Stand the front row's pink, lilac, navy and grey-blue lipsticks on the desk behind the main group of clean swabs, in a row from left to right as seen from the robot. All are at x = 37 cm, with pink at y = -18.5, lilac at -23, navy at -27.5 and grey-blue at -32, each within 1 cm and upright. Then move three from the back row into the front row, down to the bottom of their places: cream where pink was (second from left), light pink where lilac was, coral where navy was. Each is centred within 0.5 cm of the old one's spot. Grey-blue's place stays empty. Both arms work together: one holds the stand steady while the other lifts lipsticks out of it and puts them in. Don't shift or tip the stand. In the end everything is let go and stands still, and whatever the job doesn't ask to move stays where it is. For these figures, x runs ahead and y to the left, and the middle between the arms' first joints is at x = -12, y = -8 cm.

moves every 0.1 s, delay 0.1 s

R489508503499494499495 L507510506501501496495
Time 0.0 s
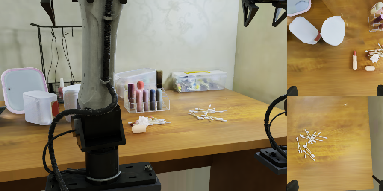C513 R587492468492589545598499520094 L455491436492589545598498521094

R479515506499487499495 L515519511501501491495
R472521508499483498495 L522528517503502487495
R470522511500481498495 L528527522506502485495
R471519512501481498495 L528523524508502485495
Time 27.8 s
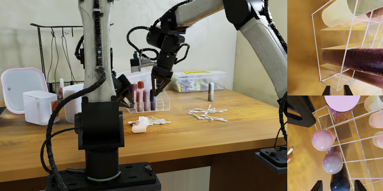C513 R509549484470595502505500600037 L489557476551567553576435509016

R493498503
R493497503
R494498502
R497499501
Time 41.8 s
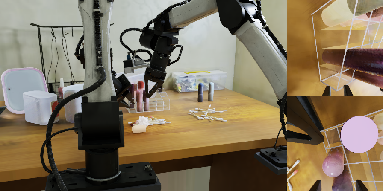C513 R503550482469595499504503600040 L489557476551567553575435510015

R493495503504501500500
R495495503503501500500
R498496503
R500498502
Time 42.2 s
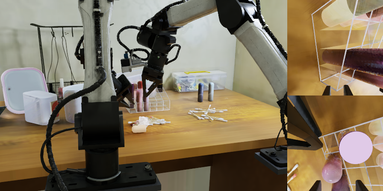C513 R501549482469595502505499600040 L489557476551567553575435510015

R501500500
hold
hold
R501500499499500500495
R501500499499500500495
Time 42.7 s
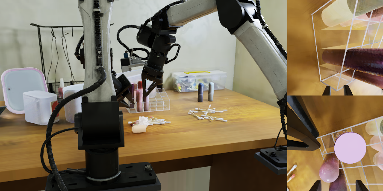C513 R501549483469595503505498600039 L489557476551567553575435510015

R501500499499500500494
R501500499500500500494
R501500499500500500494
R501500499499500500494
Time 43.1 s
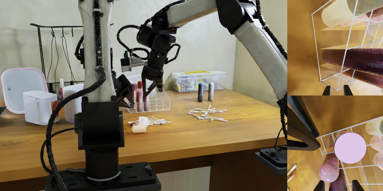C513 R501549483469595503505498600031 L489557476551567553575435510015

R501501500500500500494
R501500500500500500494
R501500499500500500494
R501500500500500500494
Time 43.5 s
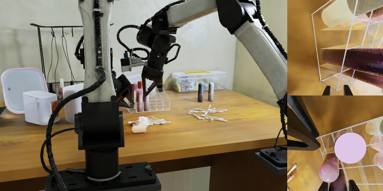C513 R501549483469595503505498600023 L489557476551567553575435510015

R501500500500500500494
R501500499500500500494
R501501499500500500495
R501501499499500500495
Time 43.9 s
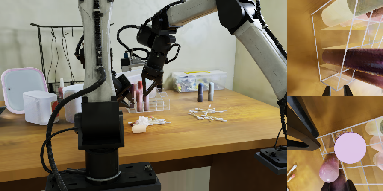C513 R501549483469595503505498600019 L489557476551567553575435510015

R501499498499500500507
R501497497
R501493496
R502489496500499501500
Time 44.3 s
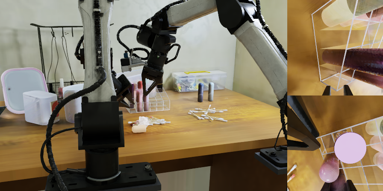C513 R501549483469595503505498600019 L489557476551567553575435510015

R502483496
R503477495501499502500
R503469495503499503500
R503461495504499505500
R503453494505499506500
R503448494506499506500
R503458494504499505500
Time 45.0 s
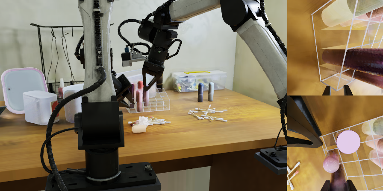C513 R501543482467594506505496600019 L489557476551567553575435510015

R503470494503499503500
R503479495
R502482495
R503482496
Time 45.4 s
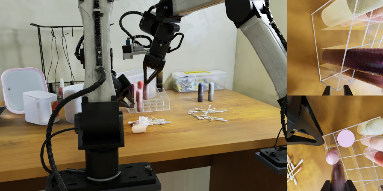C513 R501539482465593508505494600019 L489557476551567553575435510015

R503482496
R502483496
R502486497
R501492499
hold
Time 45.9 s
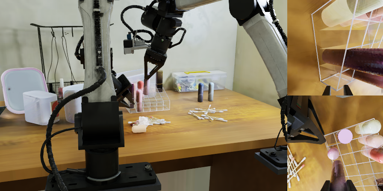C513 R502534481464593509505492600019 L489557476551567553575435510015

hold
R498501501
R497500502
R498500502
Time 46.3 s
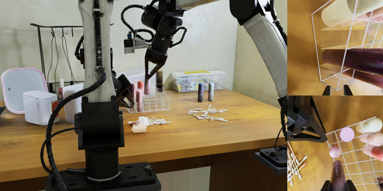C513 R503534481464593509505493600019 L489557476551567553575435510015

R498501501
R499503500
R499504500
R499504500
R499504500
R513504506498502501500
R526503511497503502500
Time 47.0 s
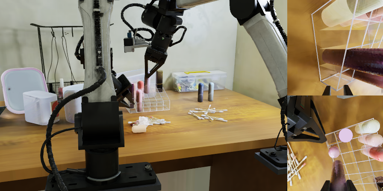C513 R502533481464593509505492600019 L489557476551567553575435510015

R538503515496504502500
R546500519496506503500
R547493519497505504500
R531489509499503504500
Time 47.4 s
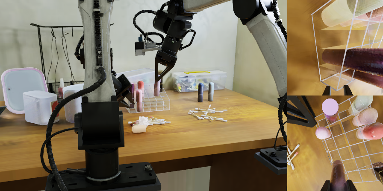C513 R513536487464593506510498599019 L489557476551567553575435510015

R528491508499502503500
R530494509498502503500
R536496514498503503500
R532497511498503502500
